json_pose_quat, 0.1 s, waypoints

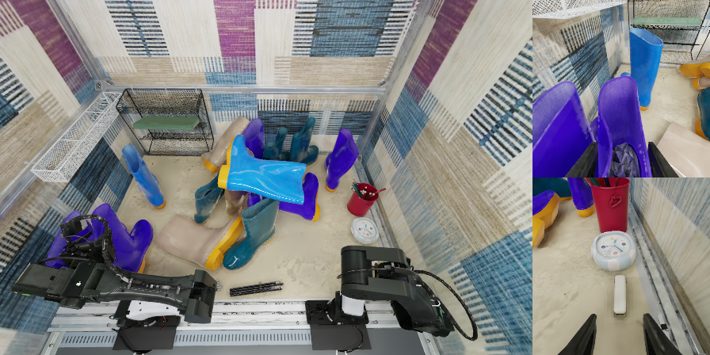R 116 -475 88, 89 -12 -45, -14 -99 -1, 45. L 161 407 265, 92 27 -29, 27 -96 -5, 44. Camera -133 -68 868, 64 -1 -77, -1 -100 1
{"right": {"position": [0.116, -0.475, 0.088], "rotation": [0.034, 0.849, -0.062, 0.524], "gripper": 0.045}, "left": {"position": [0.161, 0.407, 0.265], "rotation": [0.098, -0.798, -0.094, -0.587], "gripper": 0.044}}

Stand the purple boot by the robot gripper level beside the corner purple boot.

{"right": {"position": [0.116, -0.475, 0.089], "rotation": [0.031, 0.849, -0.064, 0.524]}, "left": {"position": [0.147, 0.397, 0.255], "rotation": [0.081, -0.808, -0.114, -0.573], "gripper": 0.042}}
